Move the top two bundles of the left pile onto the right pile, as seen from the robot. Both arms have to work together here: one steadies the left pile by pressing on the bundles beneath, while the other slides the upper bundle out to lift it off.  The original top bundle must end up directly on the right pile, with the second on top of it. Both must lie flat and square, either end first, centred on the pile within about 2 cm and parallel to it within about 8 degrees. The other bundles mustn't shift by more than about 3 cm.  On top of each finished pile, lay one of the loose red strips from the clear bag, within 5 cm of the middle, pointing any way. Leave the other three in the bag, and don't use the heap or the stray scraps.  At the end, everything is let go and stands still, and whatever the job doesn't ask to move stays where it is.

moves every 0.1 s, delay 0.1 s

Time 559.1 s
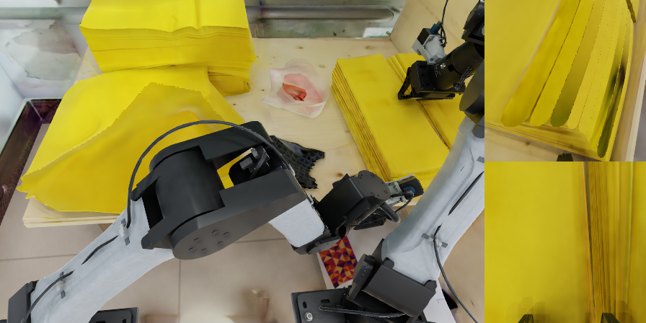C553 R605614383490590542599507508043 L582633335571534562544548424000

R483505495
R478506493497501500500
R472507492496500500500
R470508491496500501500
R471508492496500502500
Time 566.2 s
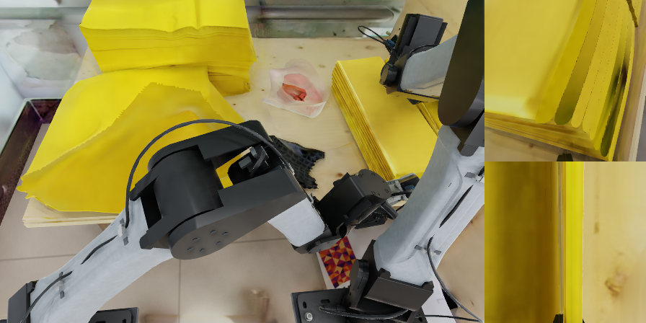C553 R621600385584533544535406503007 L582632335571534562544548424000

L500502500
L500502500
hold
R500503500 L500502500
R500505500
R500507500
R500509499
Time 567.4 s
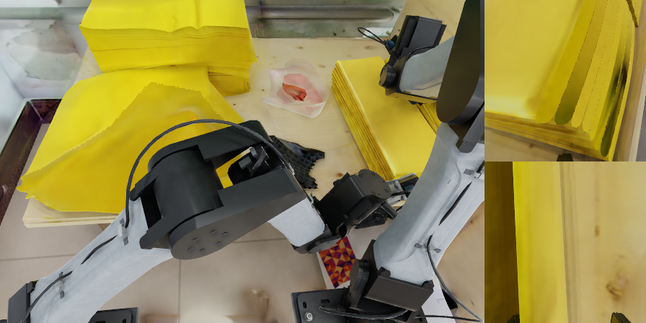C553 R621601386584532544534406502064 L582632335571534562544548424000

R499505497499500501509
R499505497
R498505497
R499505497
R493505497
R487505496
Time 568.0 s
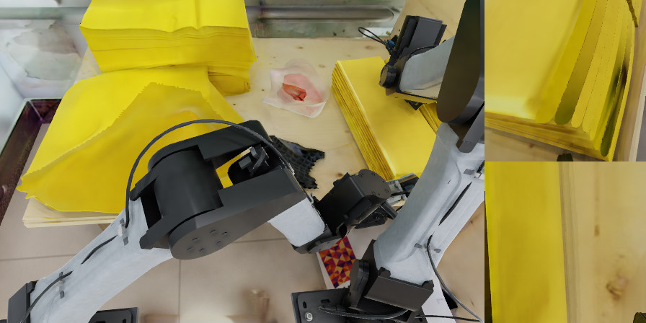C553 R621601385584532544534406502082 L582632335571534562544548424000

R478504495
R471500495
R464497495500500504500
R461495494500500508500
R467492496502501518461
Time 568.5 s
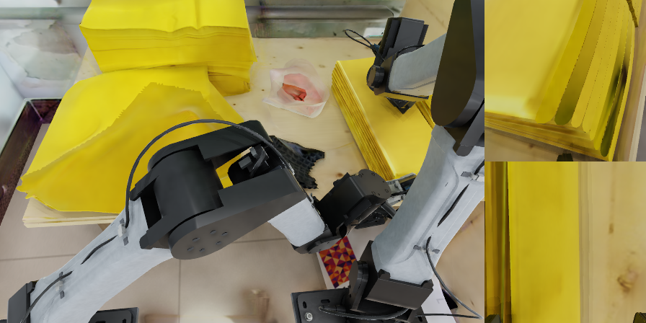C553 R613604384583537542537408508082 L582632335571534562544548424000

R474483500506503526461
R478476507512504533482
R478471512515504538500
R482476513514502542500
R489482511511502544500
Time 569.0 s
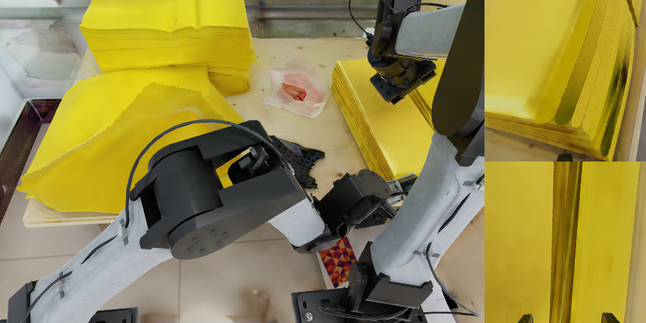C553 R603605380565567535568428513043 L582632335571534562544548424000

R493488509509500545500
R492492511507498545500
R490499511504496546500
R489504511502494546500
R489512512503494539500
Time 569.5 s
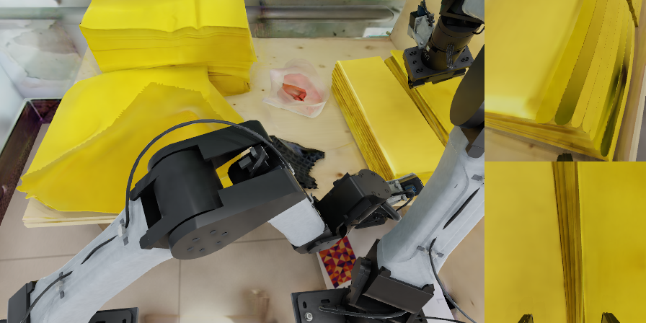C553 R605601379524591535596473504043 L582632335571534562544548424000

R490515513505494532500
R490519511504494521500
R493520509503495512500
R494512508503495506500
R494508504501496504500
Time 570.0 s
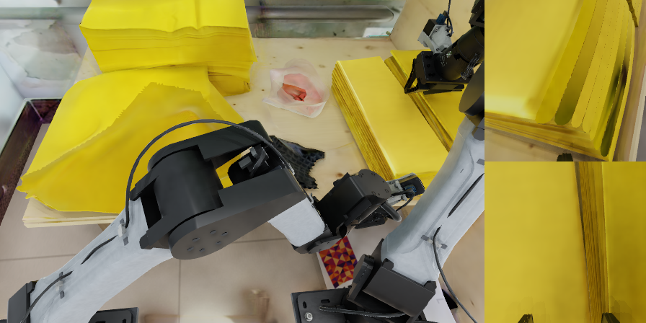C553 R605608381495592539600503504043 L582632335571534562544548424000

R494509500500496503500
R496509500500497502500
R496509500499497502500
R496508499499497502500
R497507499499498502500
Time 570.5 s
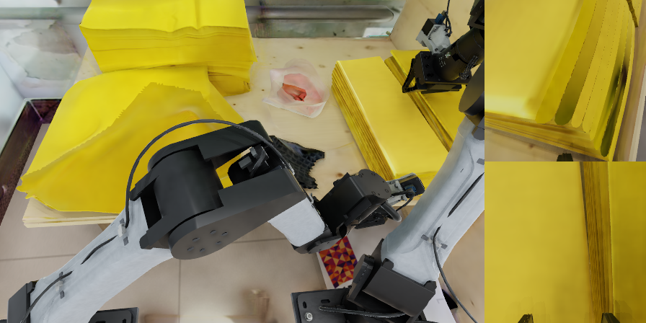C553 R605608382493591540600505506043 L582632335571534562544548424000

R498505499
R499503499
hold
hold
hold
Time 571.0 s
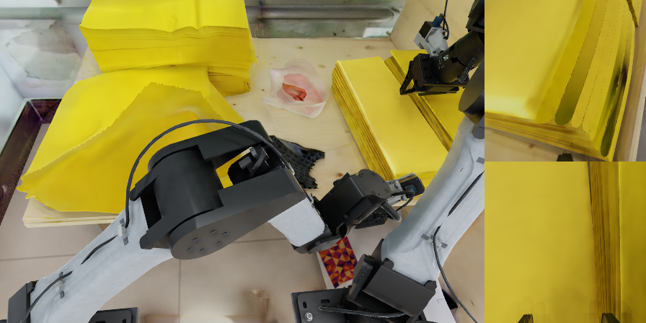C553 R604609382491591540599506508043 L582632335571534562544548424000

R501506500
R501511500
R503513501
R504512501
R505507501
R505504501
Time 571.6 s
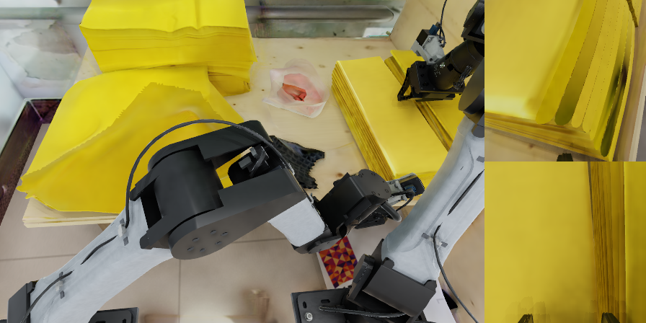C553 R605614382491592539599507507043 L582632335571534562544548424000

R503505502
R503508502
R503509501
R504509500
R501507499
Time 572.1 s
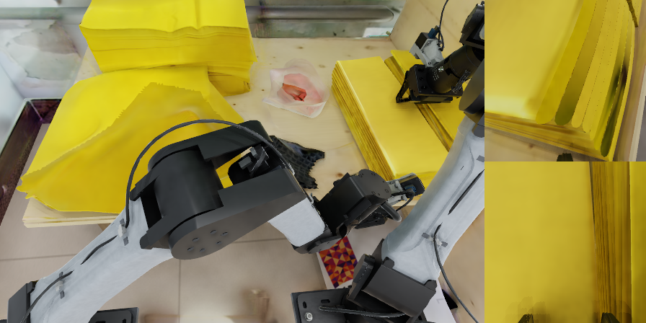C553 R604616382489591540599508508043 L583632335571534562544548424000

R498505498
R492505497
R486505496
R482506495498501498500
R476507494497501499500
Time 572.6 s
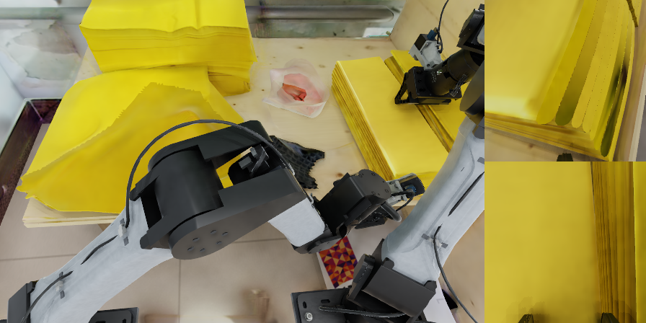C553 R604616382491590543599507508043 L583632335571534562544548424000

R473508493496500500500
R472509493496500501500
R478505494496500501500
R483500494496500501500
R488491495496500501500
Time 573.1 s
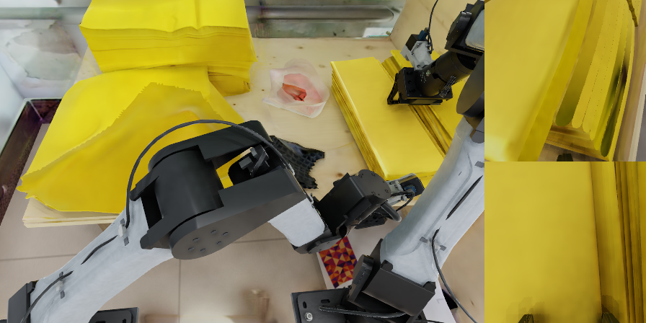C553 R600617382492590543600505507043 L582632335571534562544548424000

R492482496497500501500
R484471497499500496500
R479461503503500491500
R461463501506500485500
R449467497508501480500
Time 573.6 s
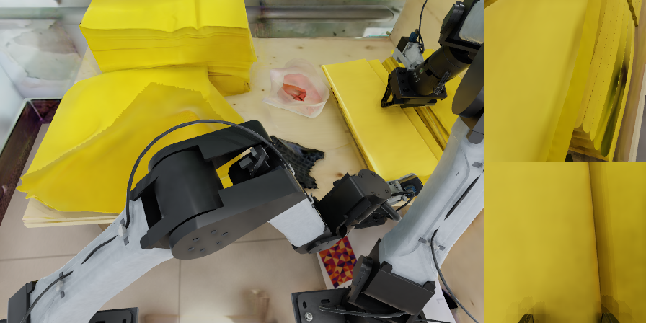C553 R593615379492593536599505509043 L583632335571534562544548424000

R446478491507503479500
R452489488505506479500
R469491490505508482500
R482488493505509485500
R496483498507508489500
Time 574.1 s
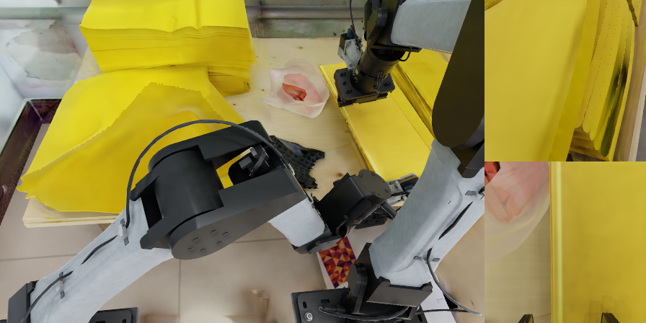C553 R569614377509592538597483516043 L583632335571534562544548424000

R504481501507507493500
R506480502507506495500
R503480503506504497500
R502481503506503497500
R501481503506503498500
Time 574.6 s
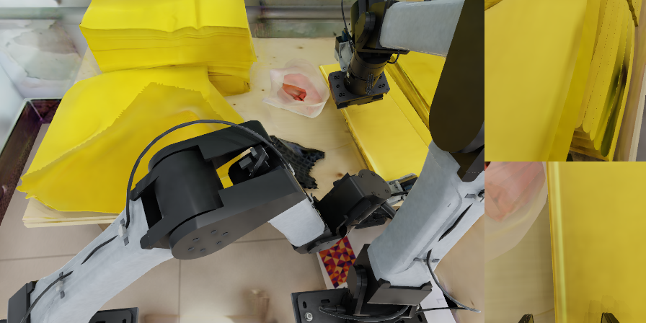C553 R569614376517591538597477512043 L583632335571534562544548424000

R500483502506502498500
R500489502504502499500
R500496501
hold
hold
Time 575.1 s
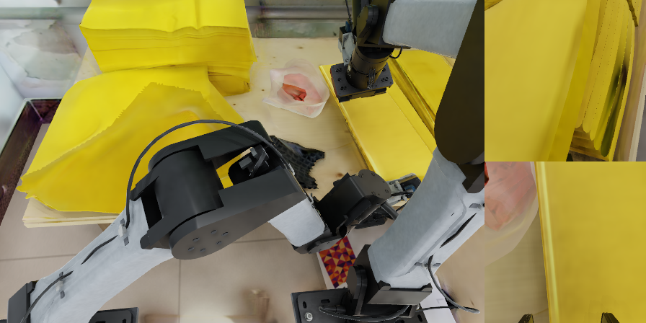C553 R569609376520589542596475508043 L583632335571534562544548424000

hold
hold
R497504500500499493507
R495506500501499487507
R491512497502500474500
R493516495503502464500
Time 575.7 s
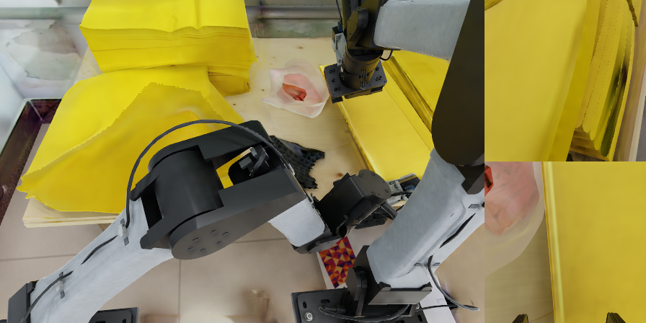C553 R567610378526586545594467509049 L583632335571534562544548424000

R495518493503503456500
R500521493503505451500
R508524492503507448500
R514524492504507446500
R525519492503507452500
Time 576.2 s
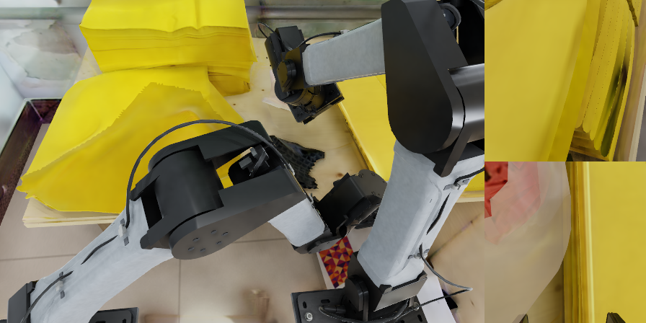C553 R559618379563558552565424506049 L583632335571534562544548424000

R533514491499506457500
R538506492496505469500
R540504491490504477500
R541506492487503484500
R536508494487502489500
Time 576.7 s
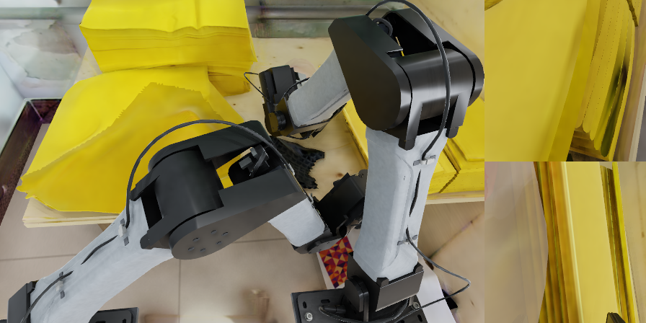C553 R568620379581527553535406495049 L583632335571534562544548424000

R523509495488501492500
R512509497490500494500
R506504498493499497460
R505499498494499498460
R505490498495500498474
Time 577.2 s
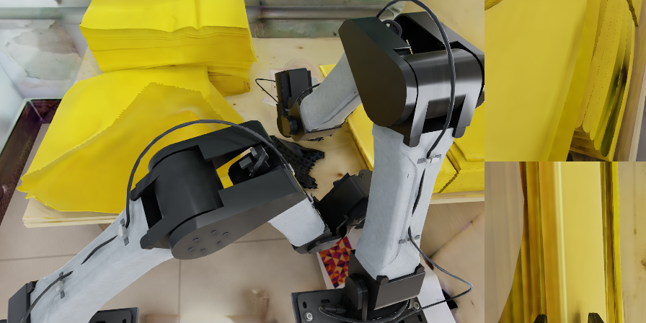C553 R574620378583525550528404501021 L583632335571534562544548424000

R505483498496500499486
R505471500499500501488
R505464501500500502490
R509454503500501502492
R513442507501501502493
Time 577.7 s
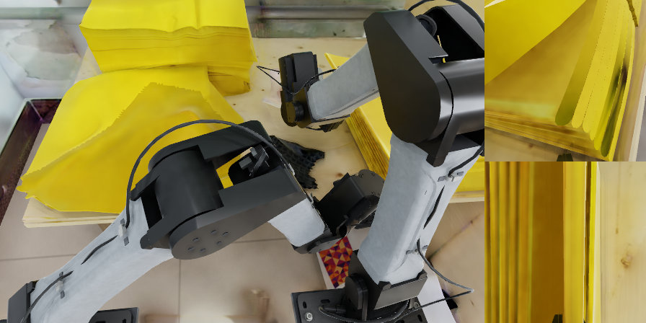C553 R575610376583526549526404507008 L583632335571534562544548424000

R533446512504504503494
R550454515506506503494
R564474515502506502494
R565486515498505502494
R564489517498504502494
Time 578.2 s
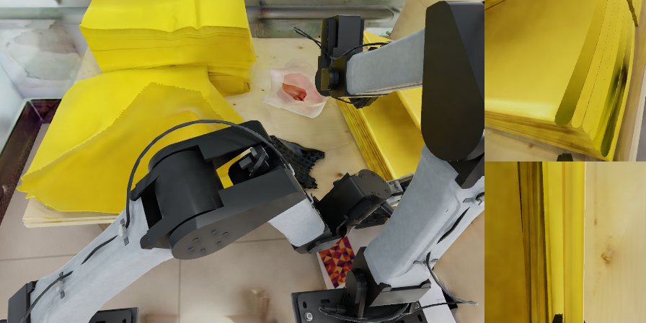C553 R592597378585529543531405502008 L583632335571534562544548424000

R563491520499503502494
R555499519498501502494
R547506516496500501494
R534508514497498500494
R527508513498498500494
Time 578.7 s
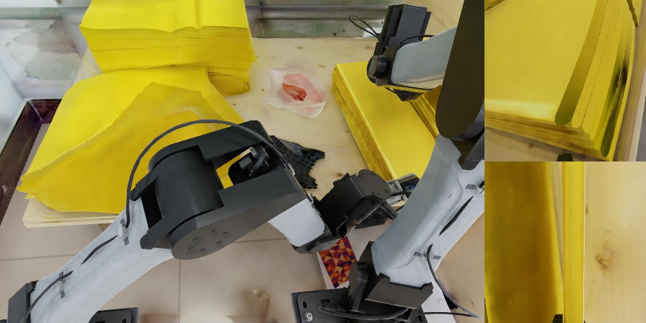C553 R615596381587532537535406499008 L583632335571534562544548424000

R517504511498498500494
R511500510
R507496509
R507496508
R507497507
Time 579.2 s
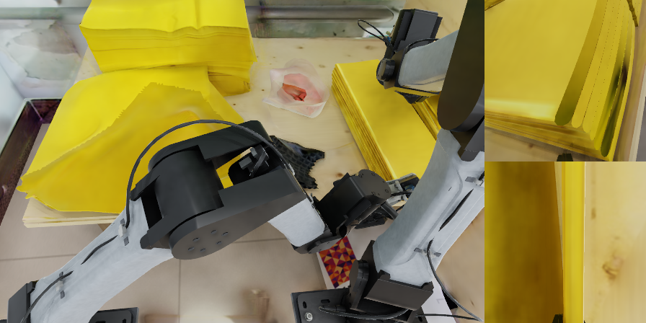C553 R619599382586534538536407501008 L583632335571534562544548424000

R507497506
R506497504
R504498503
R502498502
hold
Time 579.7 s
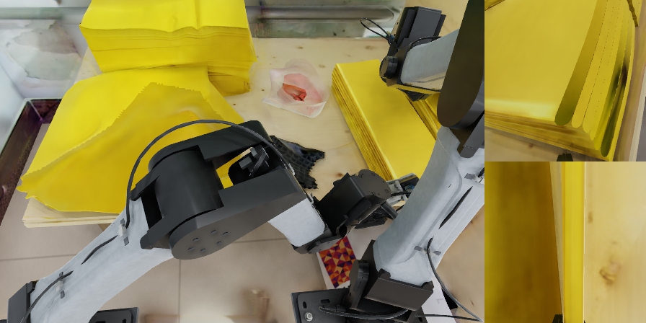C553 R621598383586533538535407501008 L583632335571534562544548424000

hold
hold
R500502500 L491499498
R500505500 L482497496
R500507499 L461495491
R500509498 L442492486498499502500
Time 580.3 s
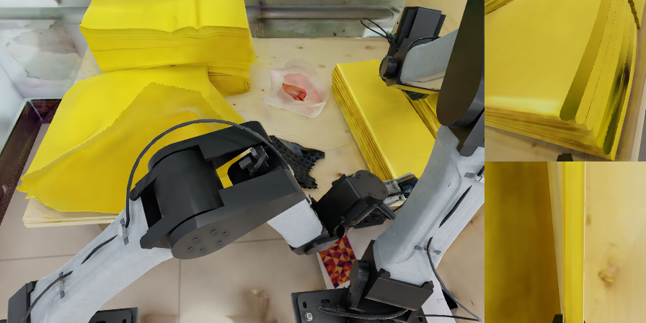C553 R621598384586532539535406500008 L581631335571531563546547425000

R500508497499500500540 L431490482494497504540
R499508497498500500540 L426498478490496507540
R493510495497500500540 L426501475487494507540
R487510494497500501531 L426499474485493506540
R478510493497500501521 L426497474484491505540
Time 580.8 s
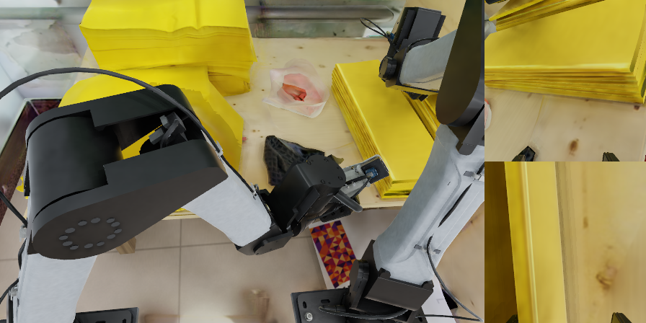C553 R621598384587531539534406499063 L558615330570530565551543426058

R470510492497501501506 L426496475483490504524
R463508491499500505500 L425498475483489503509
R461504489500501509500 L425499476483489503500
R454493490503501520460 L427502477484489504500
R445478496508501529460 L431503478484489504500
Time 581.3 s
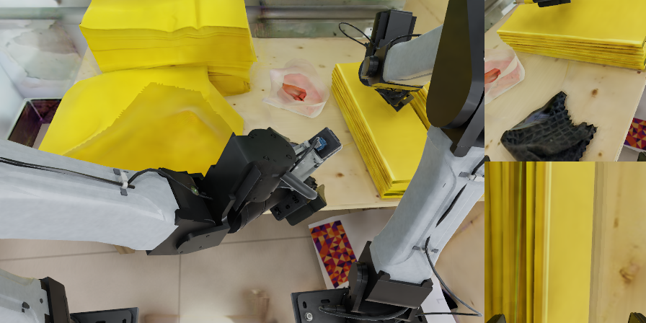C553 R609604382584541535540409512065 L533600323563540566559531425091

R436477518514494535476 L445512481486491504500
R429489536515486538494 L457520485488493504500
R423508541508478539500 L471533489489495507500
R418522540501472538500 L479541491490497509500
R411528535497469537500 L485543492491498510500
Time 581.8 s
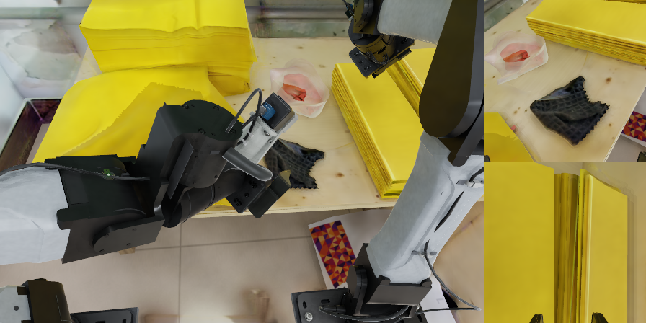C553 R587597393557564551569429512031 L518589320560542568567522429091

R406529528494466537500 L486543492492499510500
R402523521493465537500 L486543492492499510500
R401517517493465536500 L486543492492499510500
R416527508490471530500 L488535494494499509500
R431538501488476524500 L492523496496499506500
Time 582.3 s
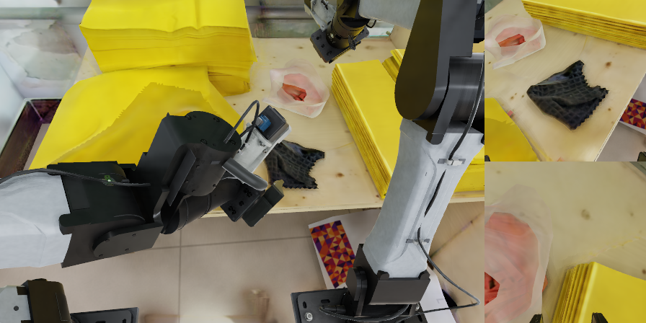C553 R557602408505578563582461542031 L516595319557548567566522428091

R455550493485485516500 L496514498498500503500
R471554489485490510500 L497509500
R481548488487494506500 L499505500
R486541489488496504500
R488527490491497503500
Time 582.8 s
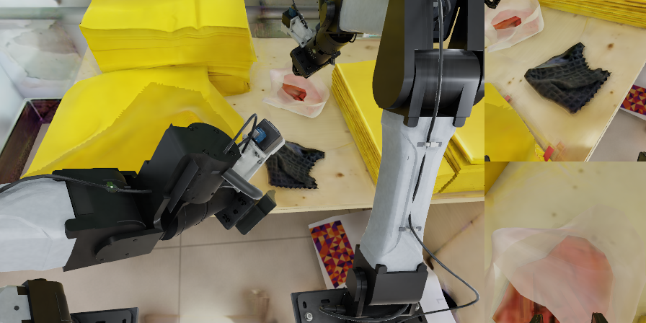C553 R546618410484584552580480557031 L514600318555552566566523428091

R489517491494497502500
R489509492496497502500
R489507492496497502500
R489507492496497502500
R489508491496497503500
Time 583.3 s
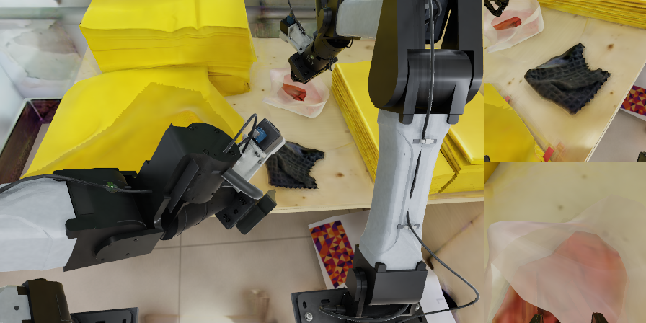C553 R546622409483585549580482558031 L514600318555551566566522428091

R491508492496498502500
R494508494497499502500
R497508495
R499506496
R500505497
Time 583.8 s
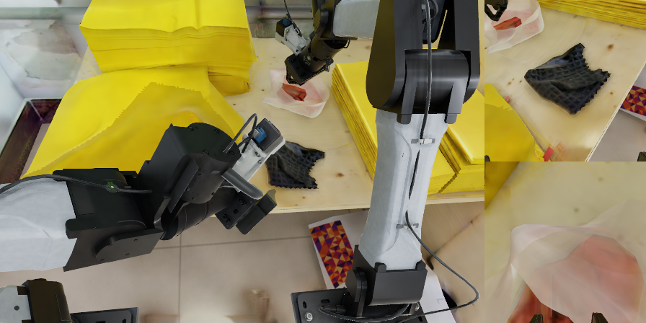C553 R543623408480586547579485560031 L514600318555551566566522428091

R501505497
R501504497
R501503498
hold
hold
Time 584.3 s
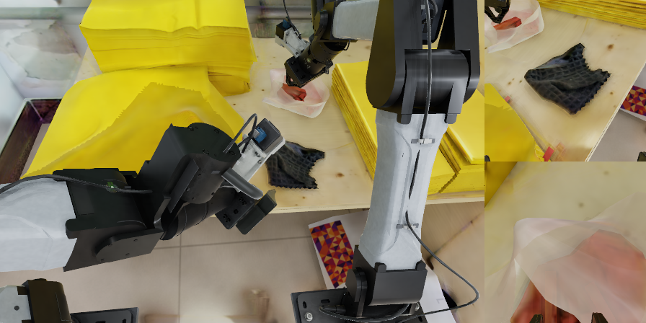C553 R543624407480587546579486560031 L514600318555551566566522428091

hold
R499508499498500499500
R497518496496500499500
R497526495495500499500
R498529494494500499500
R500524495494501499500
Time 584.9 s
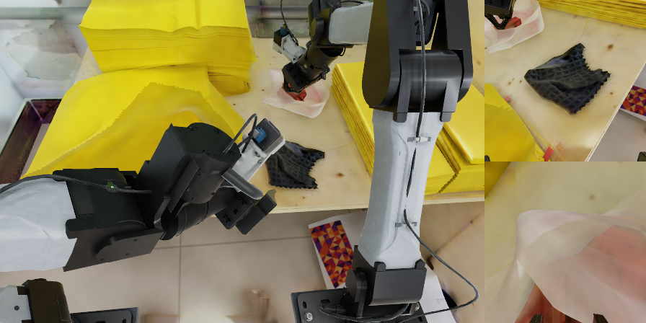C553 R542629406480588542579489560031 L514600318555551566566522428091

R501520497496501499500
R501518497496500499500
R501518496496500498500
R501516497496500498500
R501516497496500498500
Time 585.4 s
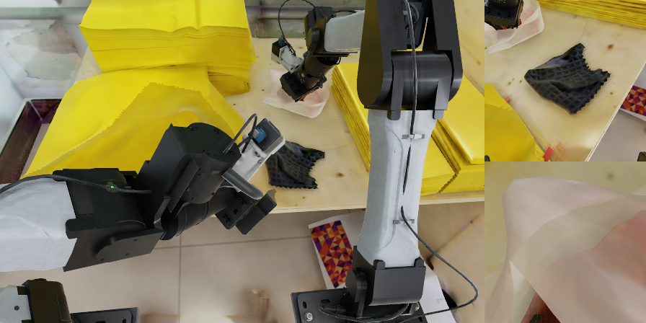C553 R542635405480590539579491560031 L514600318555551566566522428091

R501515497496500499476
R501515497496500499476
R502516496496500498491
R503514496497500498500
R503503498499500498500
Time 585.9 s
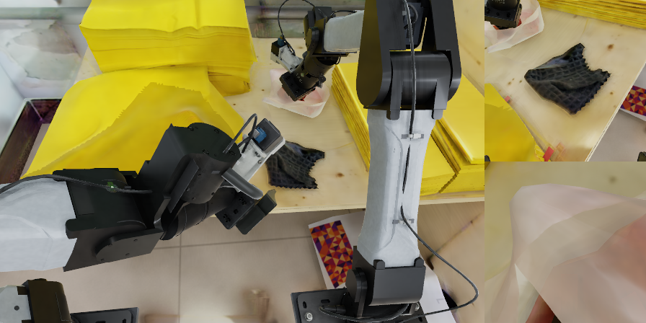C553 R541635405479590539579492561008 L514600318555551566566522428091

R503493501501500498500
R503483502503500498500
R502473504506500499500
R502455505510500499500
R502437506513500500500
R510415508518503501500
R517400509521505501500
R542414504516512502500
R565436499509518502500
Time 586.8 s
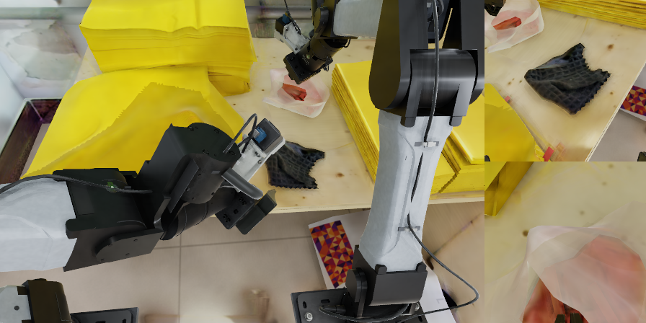C553 R542617407479584550580485558005 L514600318555551566566522428091

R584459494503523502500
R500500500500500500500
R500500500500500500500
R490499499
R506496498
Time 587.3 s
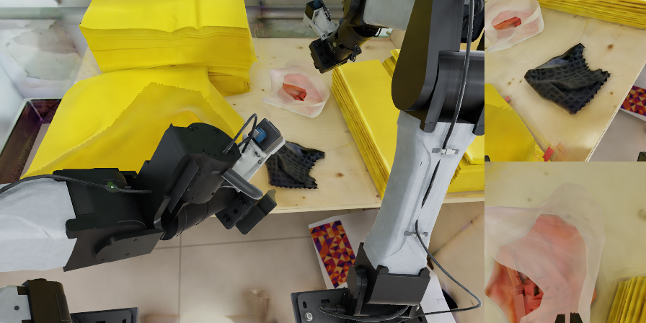C553 R555612407484583553587486548005 L514600318555551566566522428091

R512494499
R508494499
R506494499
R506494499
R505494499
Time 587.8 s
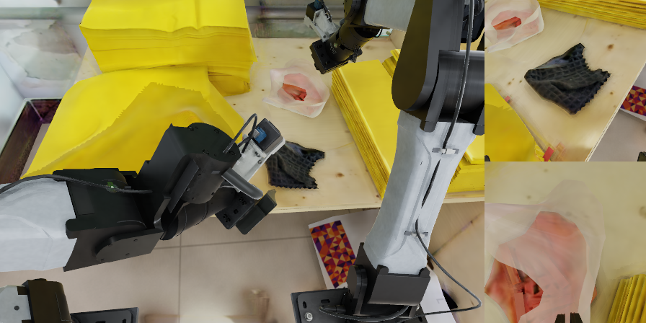C553 R556612406485584553587486547005 L514600318555551566566522428091

R503494500
R502494500
R500494500
R500493500
R500494500
R500494500
R489497502501493498525
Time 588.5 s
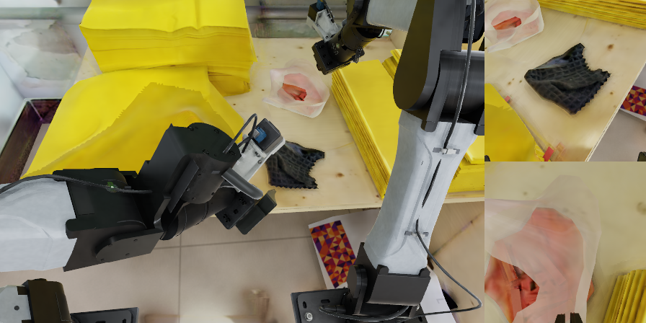C553 R557612406485584552587486547005 L514600318555551566566522428091

R479500504501487497525
R461506509501476495512
R445512515501468494500
R449528512498471495500
R464541506495479496500
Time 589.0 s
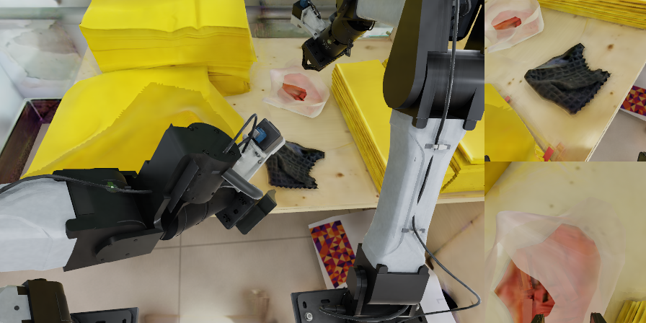C553 R548612408479585549575482564030 L514600318555551566566522428091

R482542502493488498500
R491536503494494499500
R494523504497496500500
R494514505
R494508505
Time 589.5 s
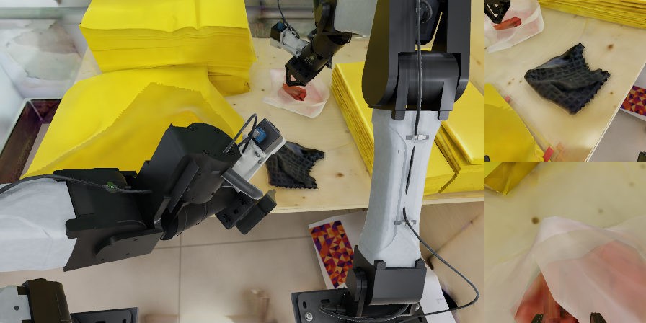C553 R542624407475589539565486575030 L514600318555551566566522428091

R494508505
R494508505
R494508505
R496507504
R497505503
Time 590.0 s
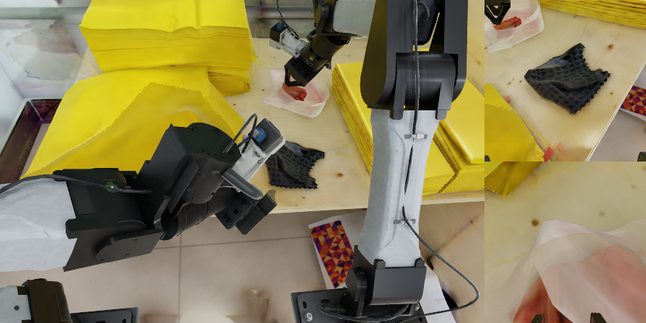C553 R541625408474589538564486576030 L514600318555551566566522428091

R499501502
R499499502
hold
hold
hold
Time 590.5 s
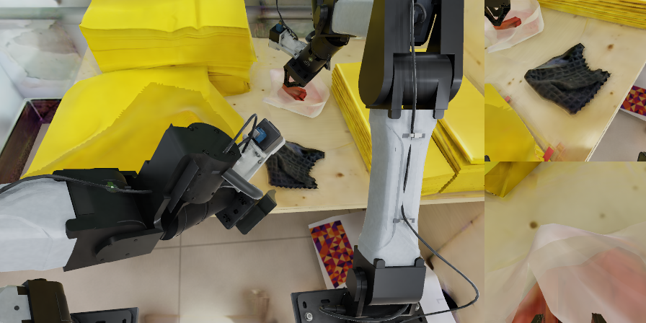C553 R541626409474588538564486576030 L514600318555551566566522428091

hold
R499507498498501499500
R498513497497502499500
R498520496495502499500
R498525494494502499500
R499525494494502499500
R500522494494502499500
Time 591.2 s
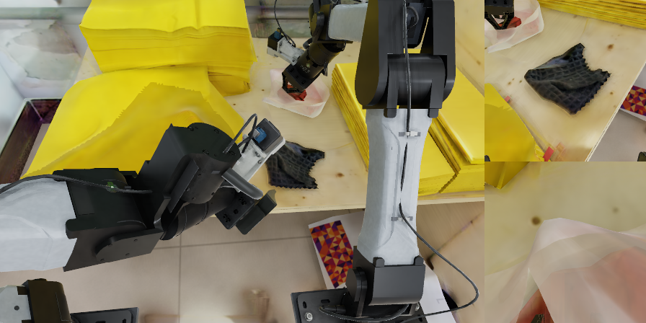C553 R541631408474590535564489576030 L514600318555551566566522428091

R500522493494502499500
R500523493494502499500
R500520493495502499500
R500520492495502499500
R500520492495502499478
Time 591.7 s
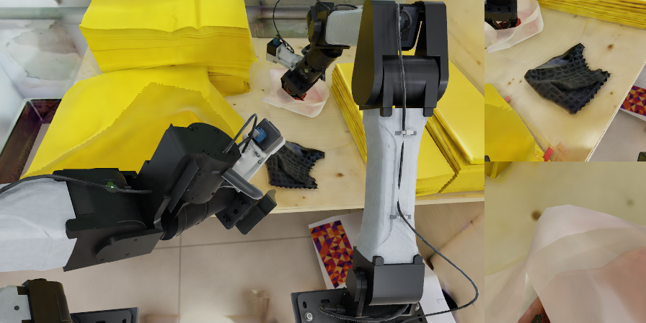C553 R541635408474591533564491576030 L514600318555551566566522428091

R500520491494502498478
R502520490494502498491
R503519490494502498500
R502512492496502498500
R502506493497501498500
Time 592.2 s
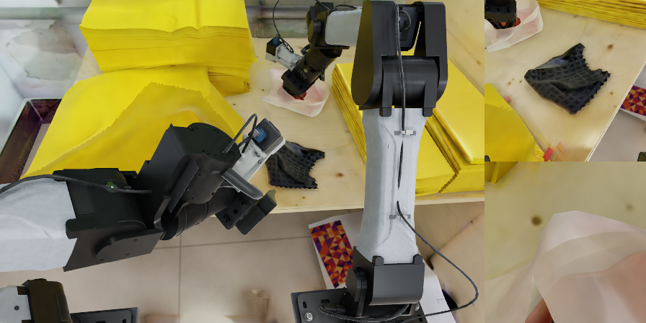C553 R540635408473590533564491576008 L514600318555551566566522428091

R501499495499501498500
R501492496500500498500
R501482498502500499500
R500473499505500499500
R500454501509500499500
R500436502512500500500
R509414504517503501500
R517395506521505502500
